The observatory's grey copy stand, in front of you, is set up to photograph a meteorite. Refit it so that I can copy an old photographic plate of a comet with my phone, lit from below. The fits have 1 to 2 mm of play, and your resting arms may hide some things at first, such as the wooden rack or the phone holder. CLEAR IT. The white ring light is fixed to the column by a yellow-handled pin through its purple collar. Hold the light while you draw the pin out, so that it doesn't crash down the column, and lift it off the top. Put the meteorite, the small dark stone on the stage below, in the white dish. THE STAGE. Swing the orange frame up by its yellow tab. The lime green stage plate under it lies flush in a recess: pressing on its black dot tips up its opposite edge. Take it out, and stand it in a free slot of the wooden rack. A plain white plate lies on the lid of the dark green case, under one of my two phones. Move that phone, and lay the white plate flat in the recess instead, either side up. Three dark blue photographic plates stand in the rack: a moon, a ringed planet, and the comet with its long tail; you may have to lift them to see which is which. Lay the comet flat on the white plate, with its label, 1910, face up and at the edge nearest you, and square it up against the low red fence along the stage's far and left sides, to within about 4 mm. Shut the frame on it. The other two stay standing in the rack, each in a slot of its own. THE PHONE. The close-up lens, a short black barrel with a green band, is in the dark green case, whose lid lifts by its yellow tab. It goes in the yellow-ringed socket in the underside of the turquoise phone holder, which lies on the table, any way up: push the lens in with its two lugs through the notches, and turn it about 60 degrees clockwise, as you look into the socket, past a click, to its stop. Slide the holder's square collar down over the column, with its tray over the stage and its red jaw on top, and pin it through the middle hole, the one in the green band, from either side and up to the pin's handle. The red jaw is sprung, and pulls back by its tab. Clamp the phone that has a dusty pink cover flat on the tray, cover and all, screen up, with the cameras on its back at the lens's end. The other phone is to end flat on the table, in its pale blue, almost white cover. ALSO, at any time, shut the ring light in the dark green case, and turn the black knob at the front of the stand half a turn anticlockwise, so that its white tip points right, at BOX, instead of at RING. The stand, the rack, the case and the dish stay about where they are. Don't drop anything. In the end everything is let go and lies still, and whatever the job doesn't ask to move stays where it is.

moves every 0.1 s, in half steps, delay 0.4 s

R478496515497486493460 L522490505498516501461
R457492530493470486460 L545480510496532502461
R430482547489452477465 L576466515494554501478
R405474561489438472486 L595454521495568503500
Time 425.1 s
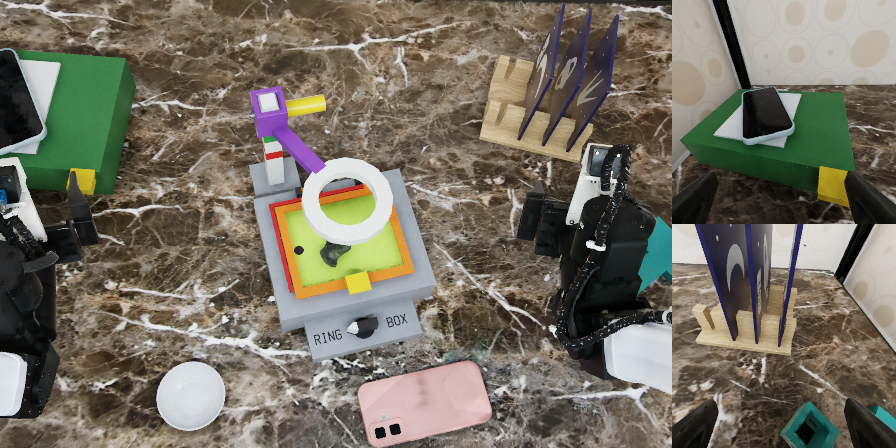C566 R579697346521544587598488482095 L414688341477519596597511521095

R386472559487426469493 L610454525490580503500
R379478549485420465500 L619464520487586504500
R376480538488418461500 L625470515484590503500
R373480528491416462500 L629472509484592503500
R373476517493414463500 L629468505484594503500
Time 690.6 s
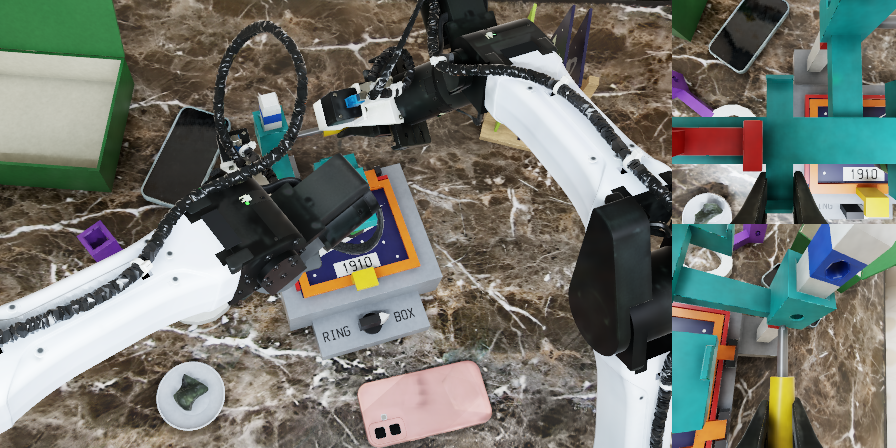C566 R503683358428569507472463589017 L482682321487589544596500530018

R491460486509500505490
R490460483509500505490
R487462482507500505490
R486462480507498505490
R485462478505498506490
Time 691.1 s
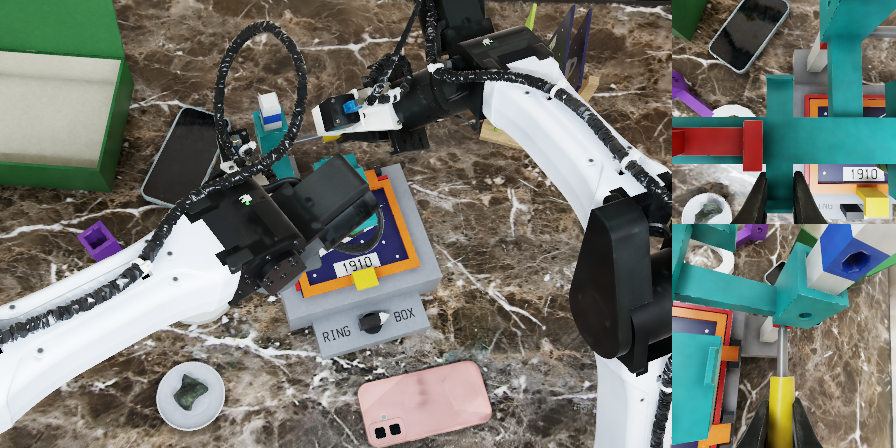C566 R503684357428570507473463589017 L482682321487589544596500530018

R482462477505496506490
R482462476505496506490
R481462474505496506490
R479462470505496506490
R476462469505494506490
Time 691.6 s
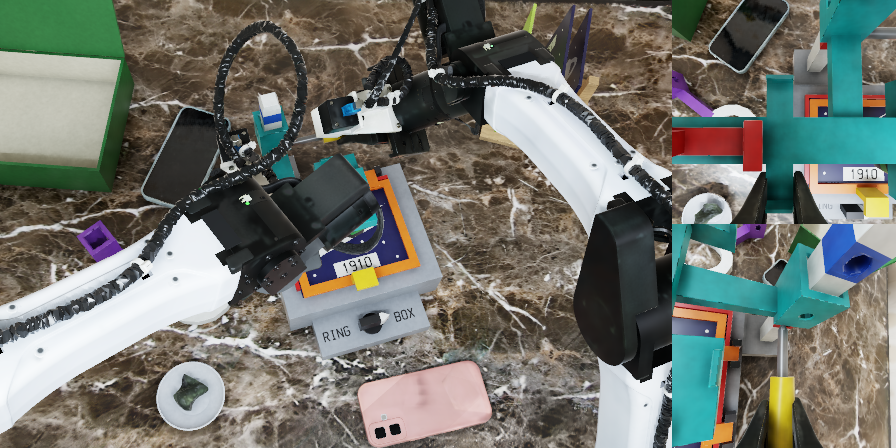C566 R503684356429570509474463589017 L482682321487589544596500530018

R475462467503494507490
R475464466504494509490
R472464465503492510490
R471462463503492510490
R469462464503490510490
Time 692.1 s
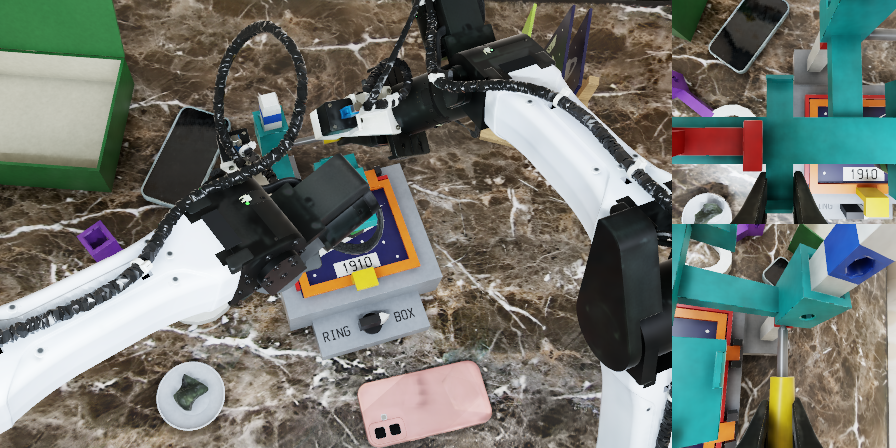C566 R503684356430571510475462589017 L482682321487589544596500530018

R467462460503490510490
R467462458503490510490
R466462457503490510490
R463462456501490511490
R462462454501488511490
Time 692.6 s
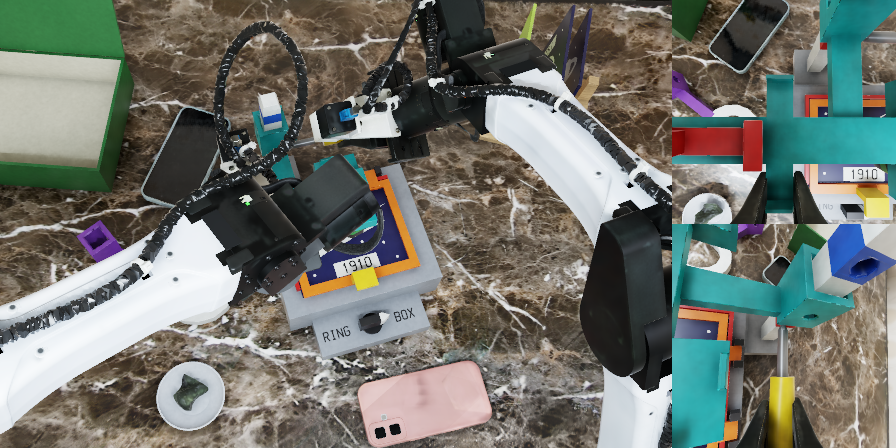C566 R503684355431571511476462589017 L482682321487589544596500530018

R461462452501488511490
R459464451502486513490
R458464449500486513490
R457464448500486513490
R456464446500486513490
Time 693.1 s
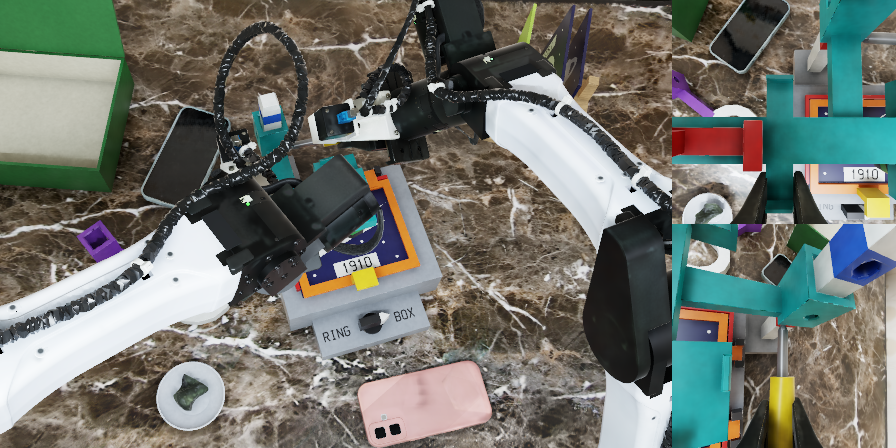C566 R503684355432572513477461589017 L482682321486589544596500530018

R455464444499484512490
R453462443499484512490
R452462441498484514490
R451464439498482514490
R451464439498482514490
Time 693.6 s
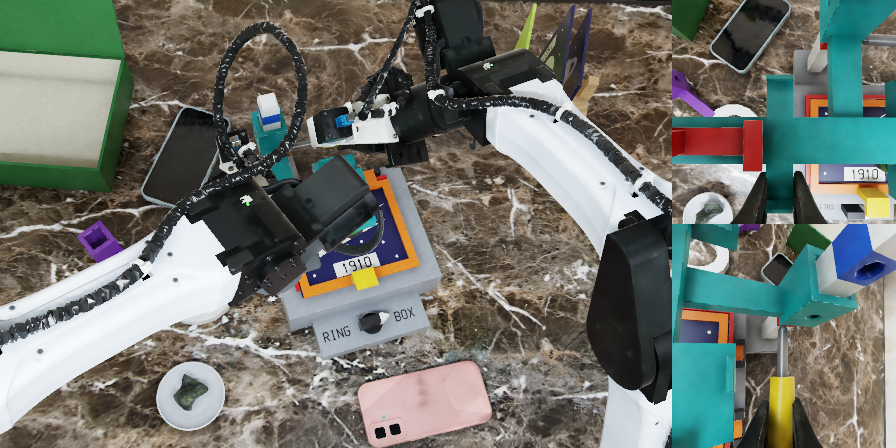C566 R503684354432572515478461589017 L482682320486589544595500530018

R451462444498482514490
R500500500500500500490 L505502502
R500500500 L507502501
R496498497 L507500501
R496498497 L507502501
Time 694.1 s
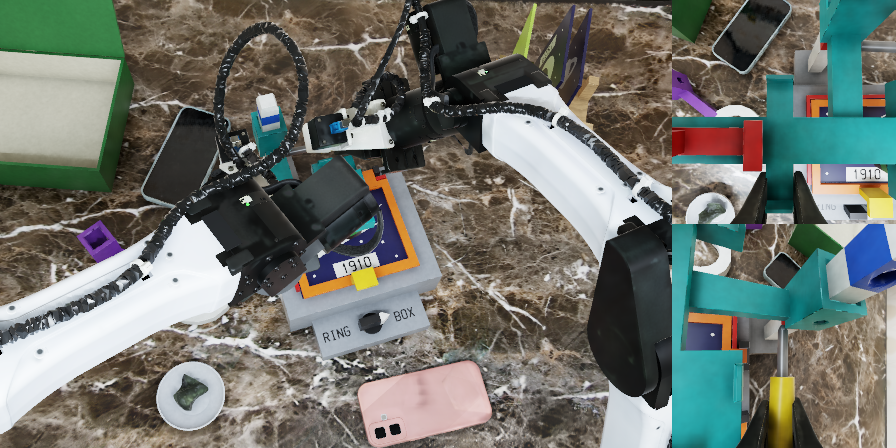C566 R502684353433573515477460589017 L481682320485589544596501529018

R499496498 L505502502
R504498498 L505500502
R509498500 L507502501
R514498502 L505502502
R518498505 L505502502
R520496504 L505500502
R516492506497496504490 L504500503
R513490509498494505490
R509484514499492507490
R507482514500492509490
